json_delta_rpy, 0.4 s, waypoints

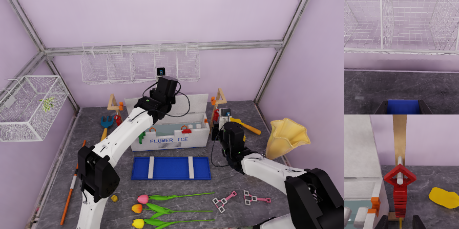R 439 -222 179, 95 1 -30, 1 -100 0, 30. L 541 26 293, 91 2 -42, 2 -100 -1, 34. Camera -62 11 809, 67 -3 -74, -5 -100 -1

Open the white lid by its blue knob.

{"right": {"position": {"x": 0.1, "y": -1.0, "z": -0.6}, "rotation": {"roll": -0.2, "pitch": 0.0, "yaw": 0.1}, "grip": 0.33}, "left": {"position": {"x": 16.6, "y": -3.8, "z": -4.0}, "rotation": {"roll": -0.5, "pitch": 0.2, "yaw": -0.5}, "grip": 0.00}}
